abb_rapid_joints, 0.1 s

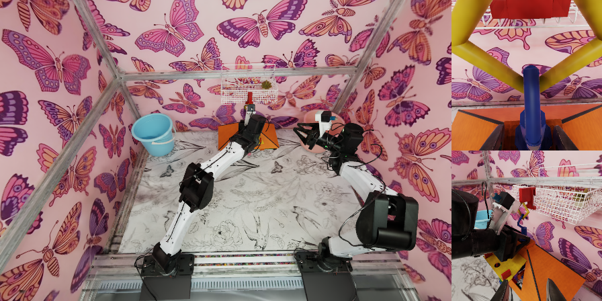R joints -9 87 59 28 -59 1, 427 -229 336, 66 76 0, 75 -66 -2, 30. L joints -41 136 125 -11 -37 -12, 564 -43 251, 96 -1 -29, -2 -100 -2, 41. Camera -118 65 872, 63 0 -78, -2 -100 -2
T_ROB_R: MoveAbsJ [-8.9,86.5,58.7,27.8,-58.5,0.8], vmax, fine, tool0;
T_ROB_R: g_MoveTo 30.4;
T_ROB_L: MoveAbsJ [-41.5,135.9,125.3,-11.0,-37.3,-12.1], vmax, fine, tool0;
T_ROB_L: g_MoveTo 41.4;

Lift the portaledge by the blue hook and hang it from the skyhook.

T_ROB_R: g_MoveTo 30.2;
T_ROB_L: MoveAbsJ [-42.5,133.2,121.7,-7.9,-38.3,-12.4], vmax, fine, tool0;
T_ROB_L: g_MoveTo 42.0;
